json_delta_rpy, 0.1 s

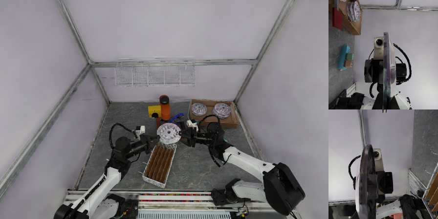R 265 -46 250, 25 97 -5, -6 -3 -100, 43. L 256 62 267, 37 -93 -2, 3 -1 100, 6. Camera -93 58 882, 66 -5 -75, -10 -99 -2

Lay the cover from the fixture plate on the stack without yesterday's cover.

{"right": {"position": {"x": -0.1, "y": 0.4, "z": 1.9}, "rotation": {"roll": 0.3, "pitch": -0.7, "yaw": 0.0}, "grip": 0.00}, "left": {"position": {"x": 0.2, "y": 0.2, "z": -1.5}, "rotation": {"roll": 0.2, "pitch": 0.4, "yaw": 0.0}, "grip": 0.00}}
